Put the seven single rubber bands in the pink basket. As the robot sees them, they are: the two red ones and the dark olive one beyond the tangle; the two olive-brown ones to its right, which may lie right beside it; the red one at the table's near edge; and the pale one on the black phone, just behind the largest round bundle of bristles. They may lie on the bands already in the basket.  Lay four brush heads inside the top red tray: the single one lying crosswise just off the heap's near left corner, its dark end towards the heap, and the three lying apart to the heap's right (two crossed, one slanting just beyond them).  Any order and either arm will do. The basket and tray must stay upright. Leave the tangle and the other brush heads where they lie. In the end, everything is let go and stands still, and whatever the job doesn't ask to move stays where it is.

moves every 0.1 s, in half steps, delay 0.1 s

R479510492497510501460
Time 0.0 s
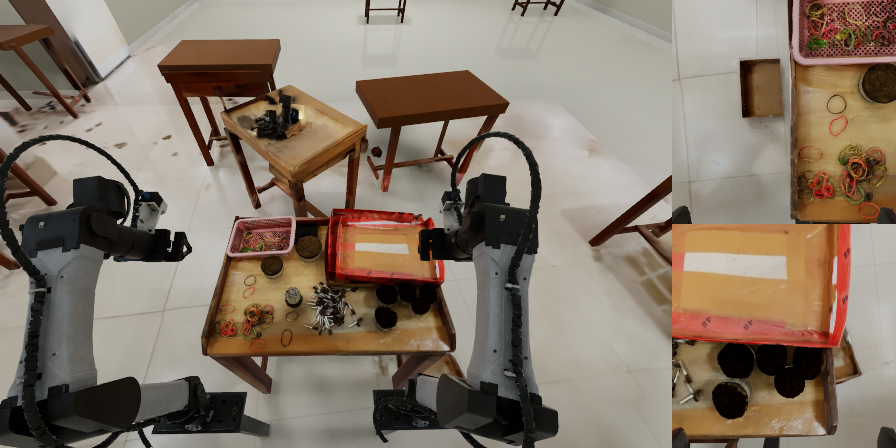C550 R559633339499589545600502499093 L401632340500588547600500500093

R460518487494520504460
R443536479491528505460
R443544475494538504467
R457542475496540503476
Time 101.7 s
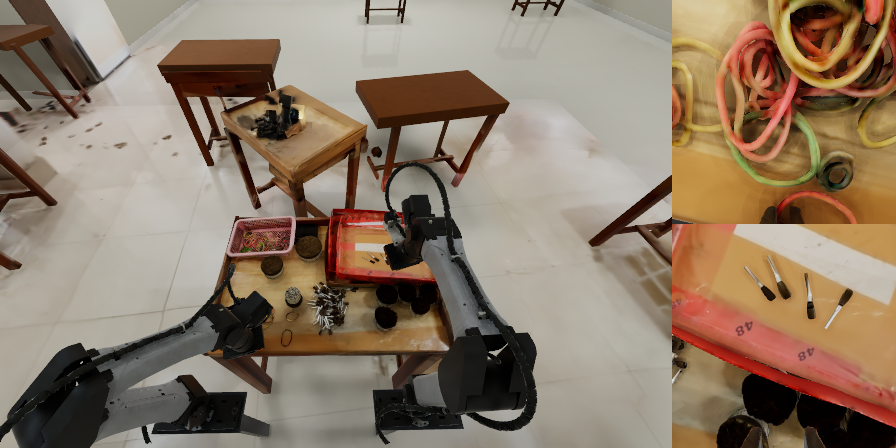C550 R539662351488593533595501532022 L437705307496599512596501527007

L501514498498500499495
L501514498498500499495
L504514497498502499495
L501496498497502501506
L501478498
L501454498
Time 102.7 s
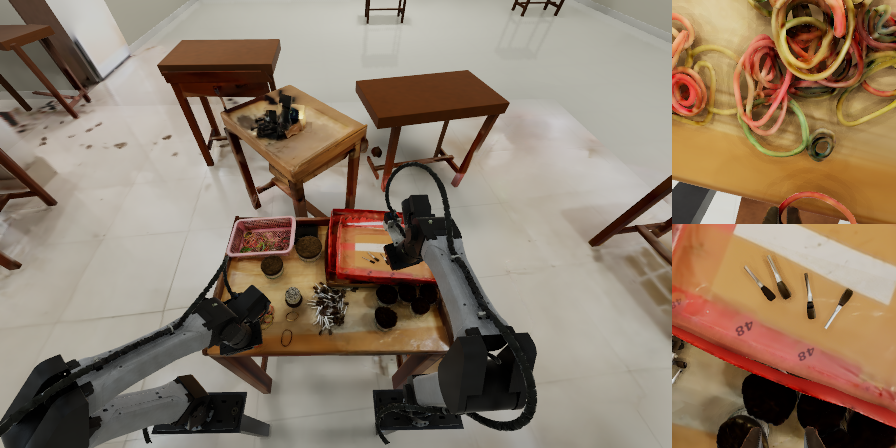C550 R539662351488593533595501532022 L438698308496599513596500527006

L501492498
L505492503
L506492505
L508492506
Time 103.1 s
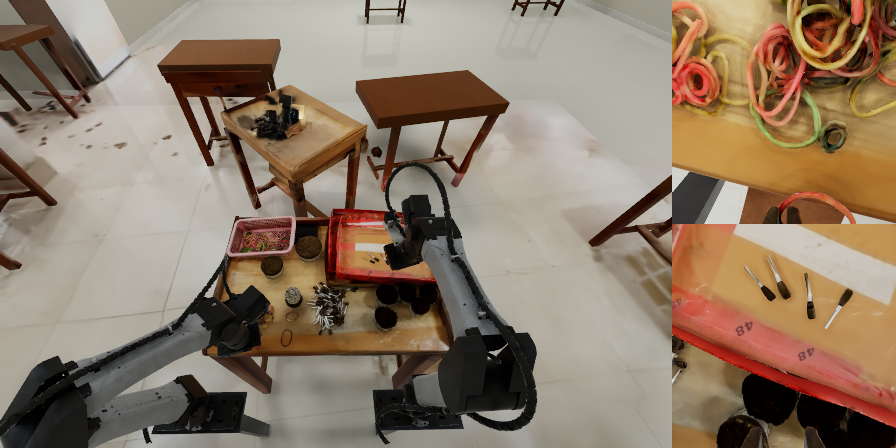C550 R539662351488593533595501532022 L437697306495599511596502527006

L508494506
L506496505
L504498502
hold
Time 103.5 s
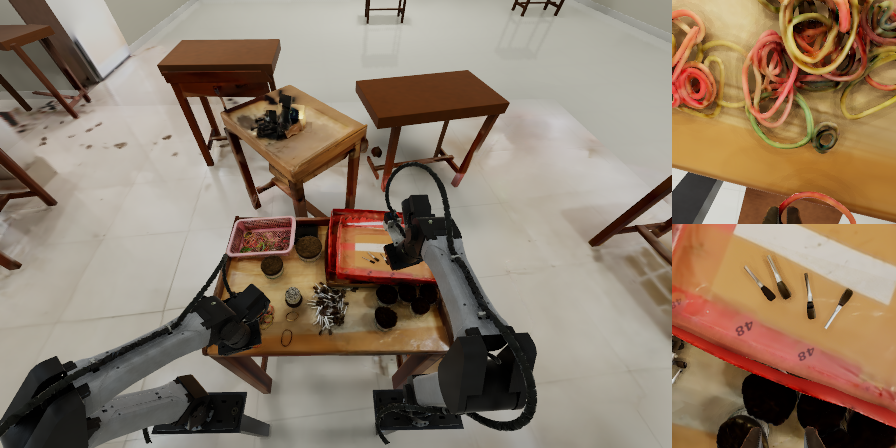C550 R539662351488593533595501532022 L437696307495599512596501527006

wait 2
L498490519501500498500
L495478538
L492468563504502497500
L487466574505502498500
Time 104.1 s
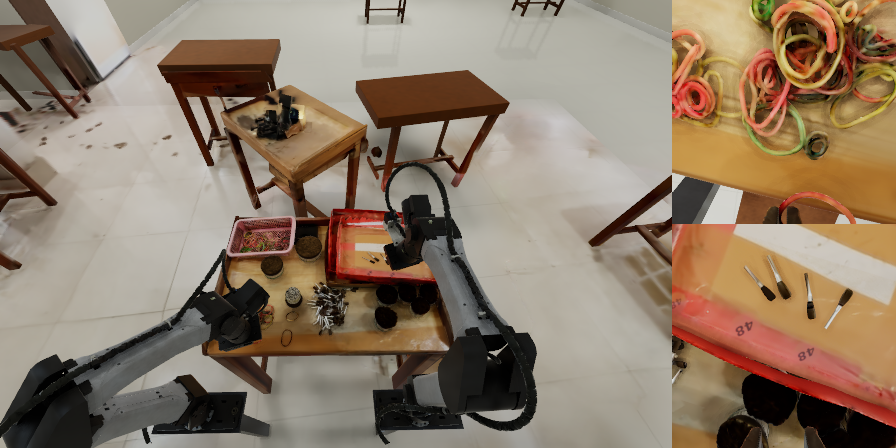C550 R539662351488593533595501532022 L437694311496599513596500528006

L488472563503506499500
L485476564503508499500
L485476568501508498500
L483474576503506499500
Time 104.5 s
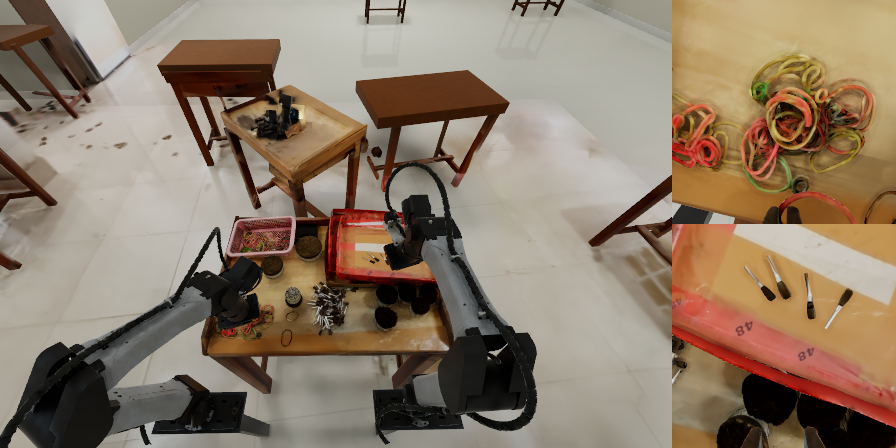C550 R539662351488593533595501532022 L436689321497599515596498529006

L485474582503506499500
L485476582503508499500
L485478582503506499500
L483480581503506499500
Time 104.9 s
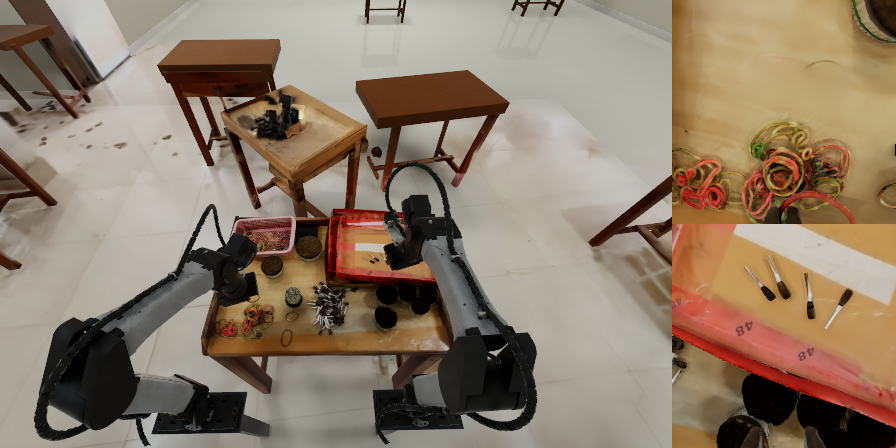C550 R539662351488593533595501532022 L433684336498599517596497529006

L483482581503506499500
L482484583504506497500
L482488583502506496500
L484490583
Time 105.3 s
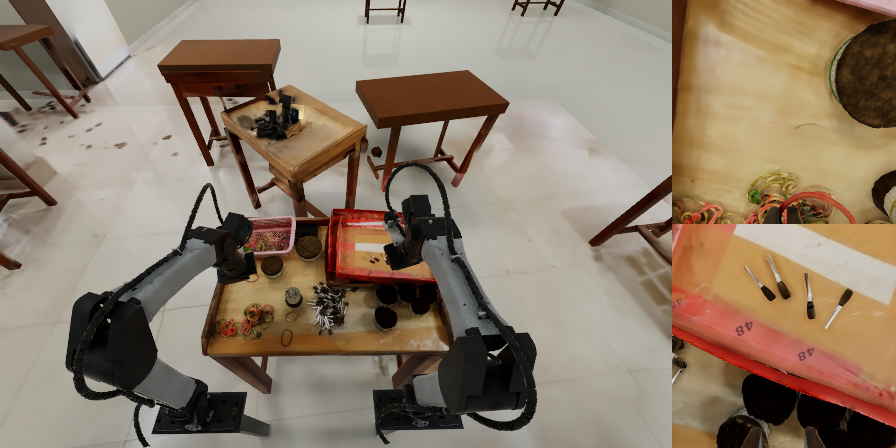C550 R539662351488593533595501532022 L431681351498598519596496528006

L484492583501504498500
L484496583503504499500
L482500583
L480502584504504497500
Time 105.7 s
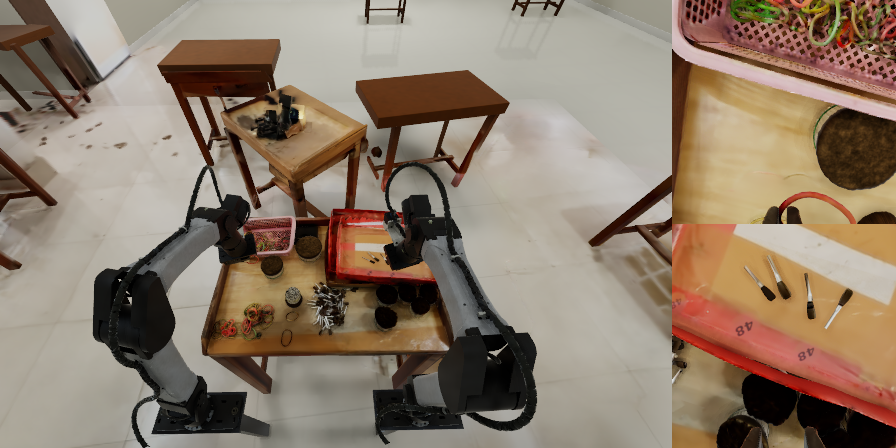C550 R539662351488593533595501532022 L429679365499598521596495527006

L482510584
L482518583
L482522583501502498500
L484536579502502496500
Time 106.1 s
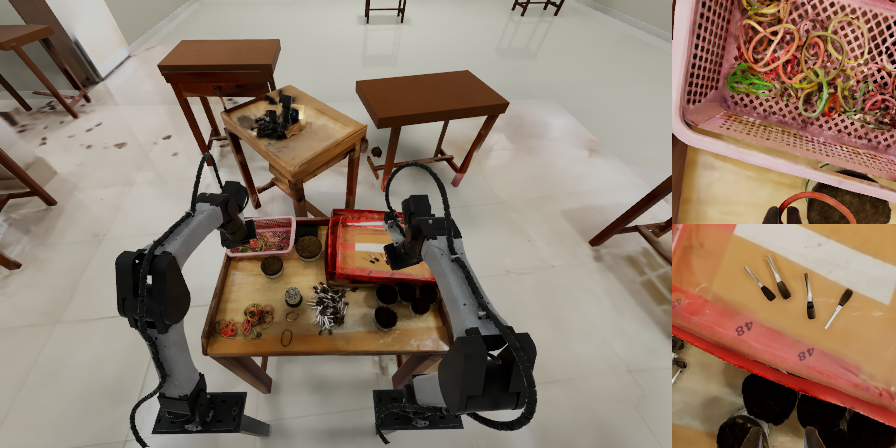C550 R539662351488593533595501532022 L426679380500597523596494527006

L482544574504502497500
L486544562
L489546555505502498500
L491542547506502496500
